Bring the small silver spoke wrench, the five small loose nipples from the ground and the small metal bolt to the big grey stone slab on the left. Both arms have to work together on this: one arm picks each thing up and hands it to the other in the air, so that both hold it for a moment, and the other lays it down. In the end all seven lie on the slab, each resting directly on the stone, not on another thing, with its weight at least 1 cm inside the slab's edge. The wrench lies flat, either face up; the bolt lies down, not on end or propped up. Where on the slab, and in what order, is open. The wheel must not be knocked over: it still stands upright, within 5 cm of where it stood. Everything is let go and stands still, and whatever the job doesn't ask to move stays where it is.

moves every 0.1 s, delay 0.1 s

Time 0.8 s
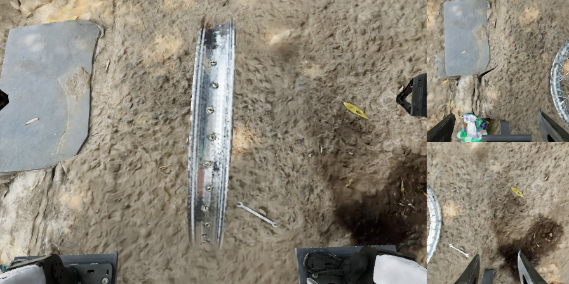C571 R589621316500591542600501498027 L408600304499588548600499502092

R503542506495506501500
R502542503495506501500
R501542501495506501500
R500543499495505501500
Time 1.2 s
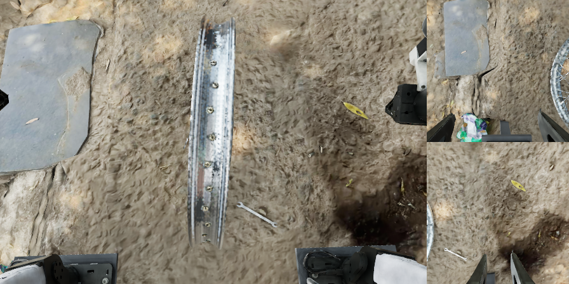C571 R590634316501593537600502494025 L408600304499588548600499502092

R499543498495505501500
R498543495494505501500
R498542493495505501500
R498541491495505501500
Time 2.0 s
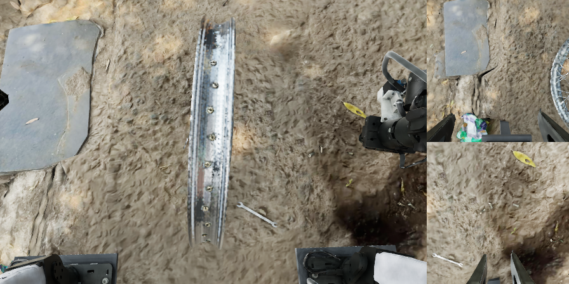C571 R589662310501596526599502486025 L408600304499588548600499502092

R497536482495505500500
R497524487496504500500
R498519489497504500500
R498517491499503499500
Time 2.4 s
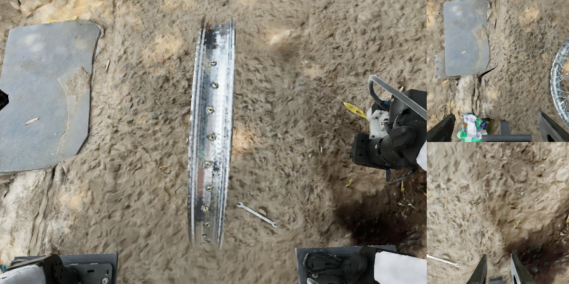C571 R588673304502598521598502483025 L408600304499588548600499502092

R498518489498503499500
R498516490498503499500
R499510495
R499508496499502500500
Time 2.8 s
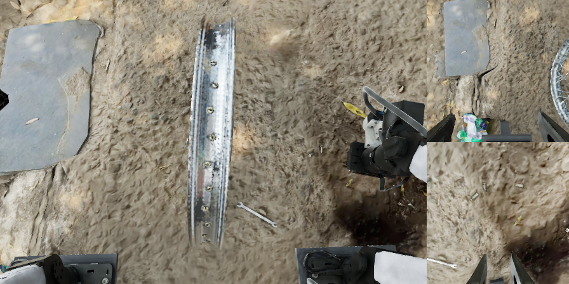C571 R588677300502598519598502481025 L408600304499588548600499502092

R499507497
R499508496
R499508496499502500500
R499508496
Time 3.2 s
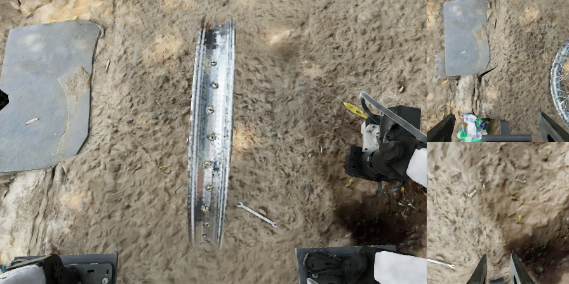C571 R587679299502598518598501481025 L408600304499588548600499502092

R499507497
R499504499
R500502500
R500501502
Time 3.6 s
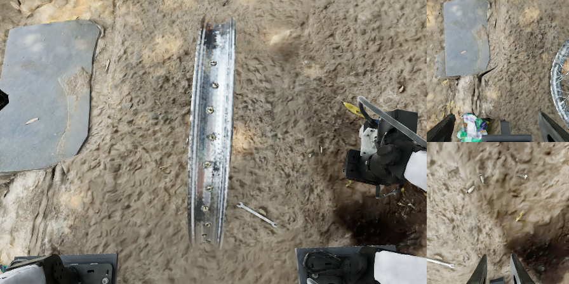C571 R587681297502598517598502480025 L408600304499588548600499502092

R500501502
R500501502
R500501502
hold
hold
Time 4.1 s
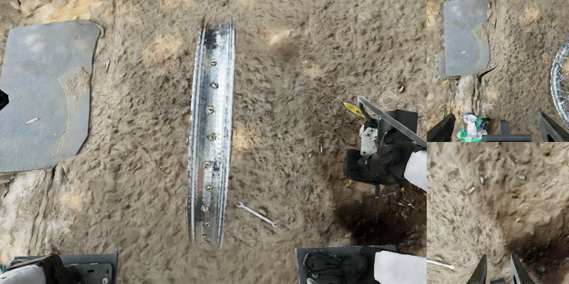C571 R587681298502598518598502479025 L408600304499588548600499502092

hold
hold
hold
R499501502499503500514
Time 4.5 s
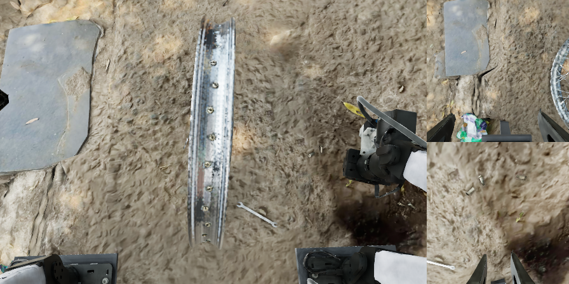C571 R587681298503598518598501479025 L408600304499588548600499502092

R498503505498507501514
R496505510498513503507
R495505517499518504500
R494504526500522504500
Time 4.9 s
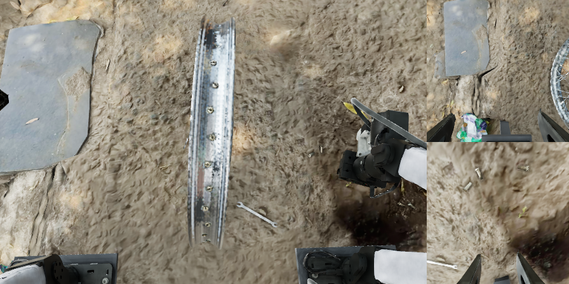C571 R585685297502599511595502468038 L408600304499588548600499502092

R493504530500525504500
R492507531500527504500
R492509531500528504500
R490512531500528503500
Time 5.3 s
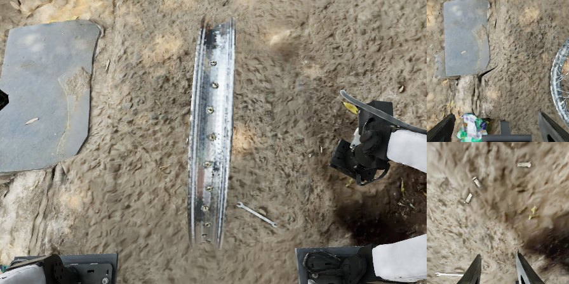C571 R583690303501600506586503448038 L408600304499588548600499502092

R489514531499528503500
R488518531499528503500
R487521531499528502500
R487523528499526502500
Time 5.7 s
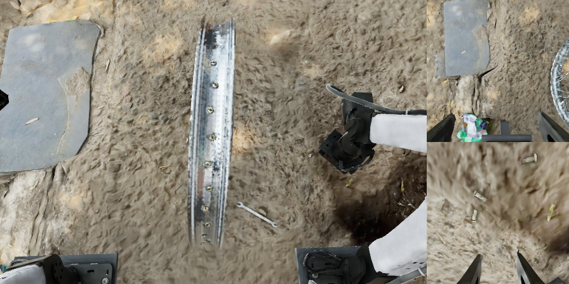C571 R578699310501600501567500426038 L408600304499588548600499502092

R488522525500523501500
R491517522501519501500
R493514519501515501500
R494511518501511501500
